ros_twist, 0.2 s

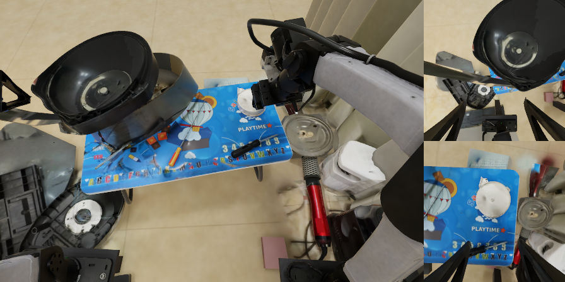R 444 -168 113, 36 11 -93, 27 -96 -1, 74. L 277 354 304, 48 -1 -88, 1 -100 1, 92. Camera 60 -29 587, 47 2 -88, 4 -100 0

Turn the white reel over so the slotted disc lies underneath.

right_twist: {linear: {x: -0.040, y: -0.015, z: 0.018}, angular: {x: 0.03, y: -0.15, z: 0.00}}
right_gripper: {position: 0.081}
left_twist: {linear: {x: 0.000, y: 0.000, z: 0.000}, angular: {x: 0.00, y: 0.00, z: 0.00}}
left_gripper: {position: 0.092}
